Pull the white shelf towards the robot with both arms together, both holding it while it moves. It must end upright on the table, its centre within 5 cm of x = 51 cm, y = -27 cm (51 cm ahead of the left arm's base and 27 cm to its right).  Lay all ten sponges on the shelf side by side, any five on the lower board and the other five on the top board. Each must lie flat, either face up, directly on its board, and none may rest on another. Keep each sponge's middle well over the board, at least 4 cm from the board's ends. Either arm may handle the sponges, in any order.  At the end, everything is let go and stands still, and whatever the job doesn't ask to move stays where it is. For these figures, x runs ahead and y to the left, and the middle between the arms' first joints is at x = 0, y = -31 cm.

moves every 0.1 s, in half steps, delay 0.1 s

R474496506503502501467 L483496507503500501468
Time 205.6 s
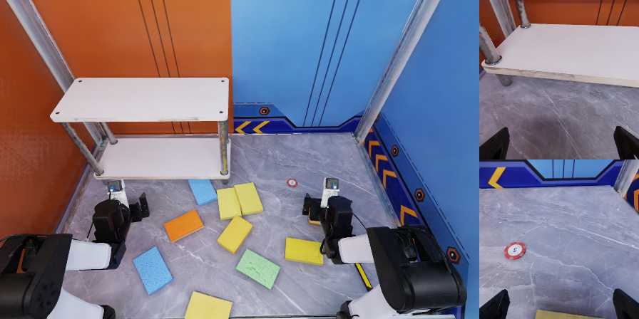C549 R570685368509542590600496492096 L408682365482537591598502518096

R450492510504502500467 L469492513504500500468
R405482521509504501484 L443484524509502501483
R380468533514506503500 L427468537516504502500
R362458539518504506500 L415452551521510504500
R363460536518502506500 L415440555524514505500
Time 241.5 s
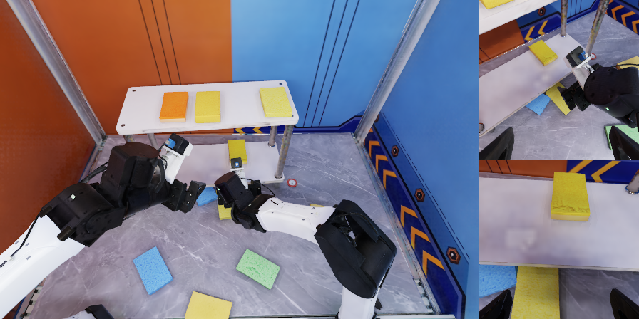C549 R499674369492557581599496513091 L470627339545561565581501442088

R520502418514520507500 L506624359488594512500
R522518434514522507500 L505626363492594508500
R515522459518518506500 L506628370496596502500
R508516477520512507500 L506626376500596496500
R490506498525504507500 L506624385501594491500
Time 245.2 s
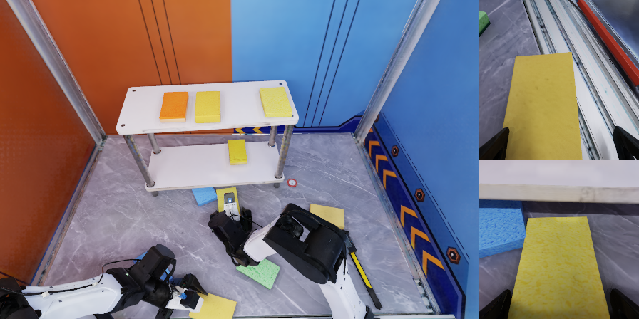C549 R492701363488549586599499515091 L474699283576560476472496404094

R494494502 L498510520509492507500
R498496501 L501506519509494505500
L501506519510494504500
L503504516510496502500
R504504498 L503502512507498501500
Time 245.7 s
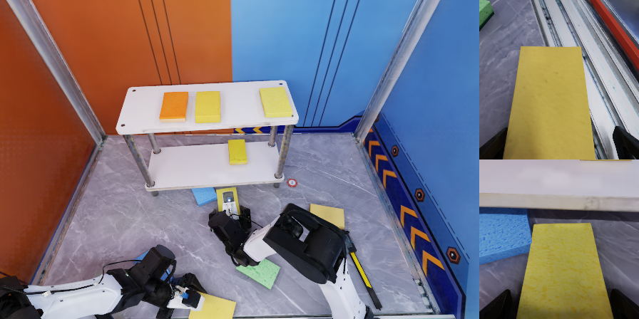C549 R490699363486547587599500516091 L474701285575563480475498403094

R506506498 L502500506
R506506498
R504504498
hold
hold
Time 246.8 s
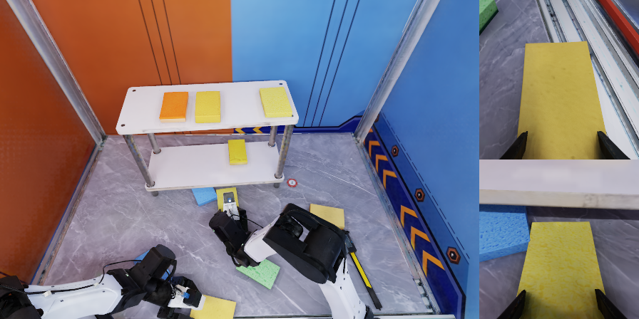C549 R491700363486547587599500516060 L474701285574564481476500403056

R500500500500500500460 L502498499499500498460
L500498500499500498460
R503490477503500501490 L498490501
R506478456507500501490 L497480503497496499490
R515450422512500502490 L488462523498484494490
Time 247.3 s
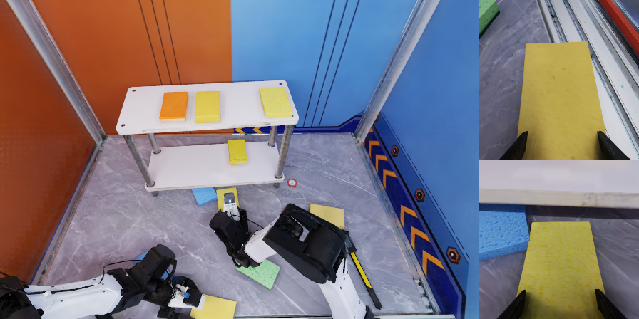C549 R492700361486547587599500516060 L474701286575564482476500403056

R517420395514500503490 L481448543496474491490
R523382390516500506490 L468438568495458487490
R529354403518502507490 L460432575492450486490
R544336423515504509490 L455430580491446484490
R555338434510504504490 L456430581490444482490
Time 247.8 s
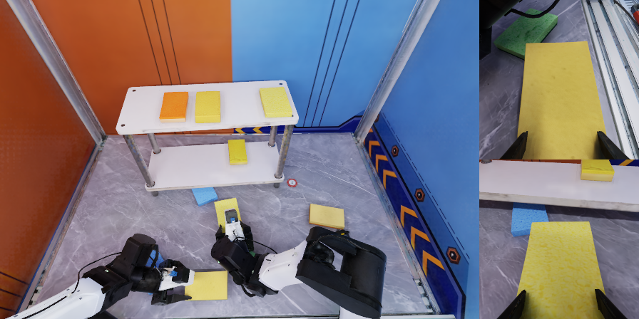C549 R494680340478539590597501524060 L467689301582557509507505400056

R565346442505502496490 L457432588491442480490
R571358446500500489490 L459432593493440479490
R568360465496498486490 L464432606500438480490
R561350479497498488490 L467428622507434482490
R552350506499500487490 L467432644512428486490
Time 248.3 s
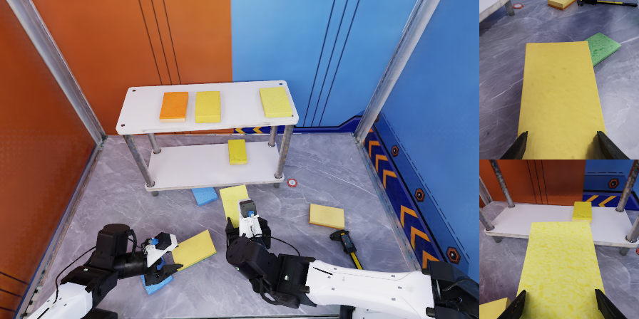C549 R502647331473534590596506526060 L460680318579549537544497410056

R545356524498500486490 L466430662514424487490
R536366554500502485490 L468436676516420491490
R526370567501502487490 L473434683521418493490
R510384587503502488490 L477434688524418494490
R499394596503502488490 L477430692528418495490
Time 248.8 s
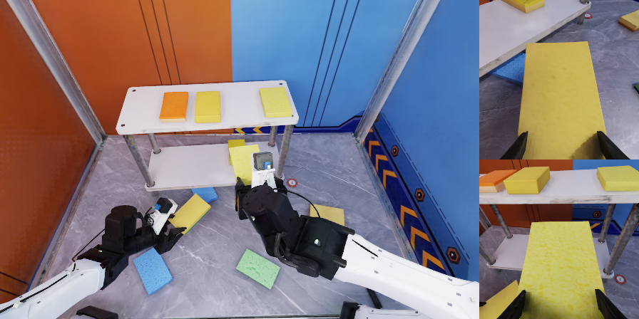C549 R507617344479531593598504520060 L457678345557551564577495436056

R493400607504502490490 L478434694526418495490
R491398612506504493490 L478440689524420496490
R490406619505506496490 L478448681521422498490
R488416622503506497490 L478456674517424499490
R489452613495504498490 L477470657509428501490
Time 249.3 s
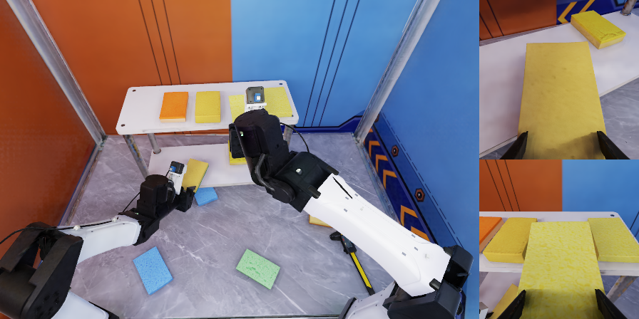C549 R505600369487528595599501513060 L458676375529549582595498468056

R493482603488504497490 L477486642501432502490
R495524576481500495490 L475508610490442502490
R498550557476500495490 L473528585482450503490
R501568532472498496490 L472542553476464504490
R500564522474498500490 L473548533472474505490
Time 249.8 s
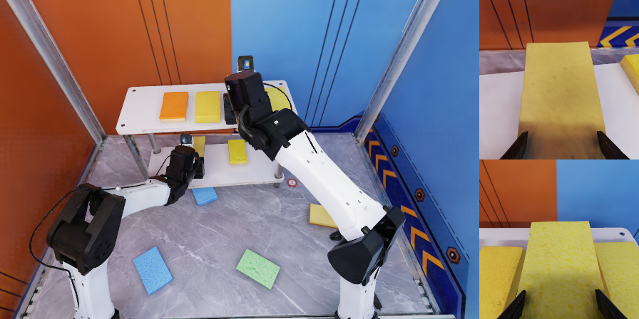C549 R502605392492538592600498509060 L459677403502552585600497500056

R502548510479498502490 L476546515472482505490
R504532505484498504490 L477540507476486506490
R504506498492500506490 L476524504483488505490
R504494494496500506490 L477512503491490504490
R504492494 L483500505497492503490
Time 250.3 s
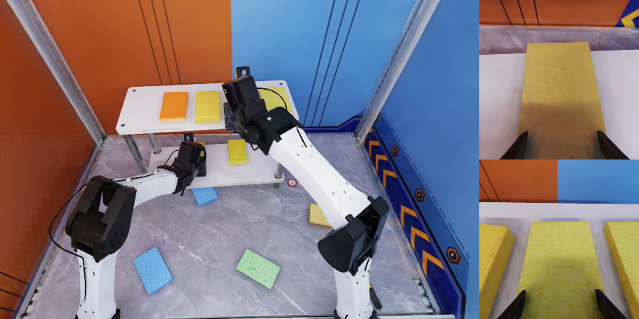C549 R502613394492547588599498510060 L458685404497564577600498505056

R504492494 L485496506500492504490
R504492494 L485494506500494504490
R504492494 L486494508502494504490
R505492496 L486494508502494504490
R505494496 L487496505502494504490
